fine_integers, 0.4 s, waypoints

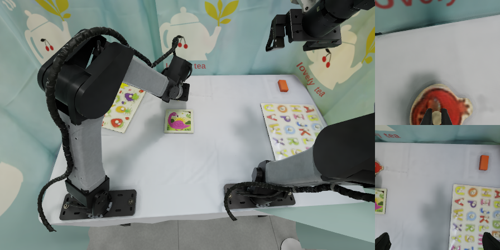R 279 -274 313, 47 1 -88, 1 -100 -1, 93. L 415 -6 22, 66 -13 -74, -21 -98 -1, 11. Camera -104 3 580, 54 -6 -84, -6 -100 3
27867,-27388,31327,-30407,-78,-7523,9320,41519,-565,2151,28539,-3005,10968,1053

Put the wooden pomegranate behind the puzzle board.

27873,-27384,31333,-30404,-79,-7530,9320,41498,-566,2048,28550,-2971,10983,2430
